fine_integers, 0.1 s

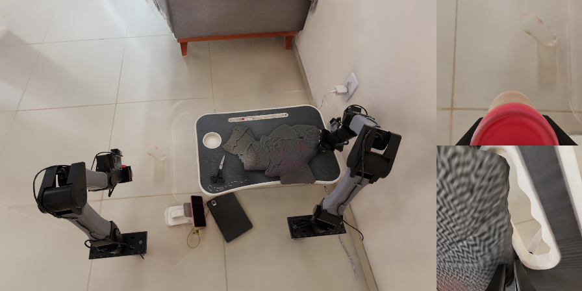R 324 -483 18, 13 28 -95, -41 -86 -31, 10. L 318 407 -52, 50 1 -87, 3 -100 1, 57. Camera -135 -4 995, 46 -3 -88, -9 -100 -2
32382,-48253,1838,-27657,6286,-988,1048,31832,40664,-5182,-30309,-481,-8151,5707

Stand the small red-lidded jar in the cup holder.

32014,-49519,2543,-27948,6520,-861,3046,32390,37958,-2018,-30410,-78,-7774,5125
